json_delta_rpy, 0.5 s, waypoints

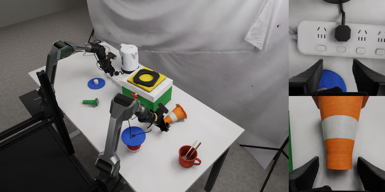R 444 -215 20, 69 -5 -73, -16 -98 -8, 68. L 450 339 66, 23 0 -97, 6 -100 1, 53. Camera -230 -798 1037, 49 55 -68, 75 -67 0

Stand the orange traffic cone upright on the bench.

{"right": {"position": {"x": 6.6, "y": -2.2, "z": 3.4}, "rotation": {"roll": 0.4, "pitch": -1.1, "yaw": -0.7}, "grip": 0.68}, "left": {"position": {"x": -76.3, "y": 24.4, "z": 1.2}, "rotation": {"roll": -0.6, "pitch": 10.7, "yaw": 12.0}, "grip": 0.56}}
